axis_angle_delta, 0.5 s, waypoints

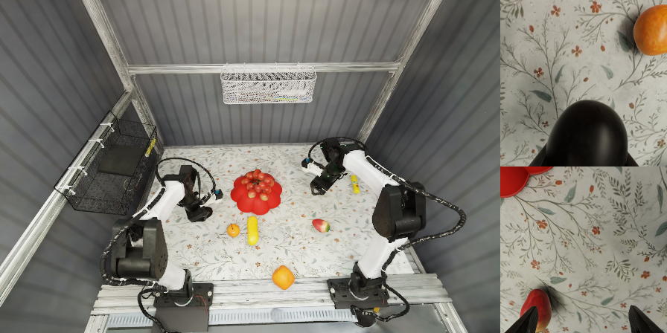R 363 -230 127, 12 13 -98, 71 -70 0, 78. L 268 265 95, 6 -15 -99, -91 -41 1, 44. Camera -131 68 860, 65 -1 -76, -3 -100 -1

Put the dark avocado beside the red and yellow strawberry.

right rotation: 0.98 0.14 0.13 0.1; gripper: 7.9
left position: -2.6 -19.2 2.2; rotation: -0.01 -0.02 1.00 33.9; gripper: 3.9
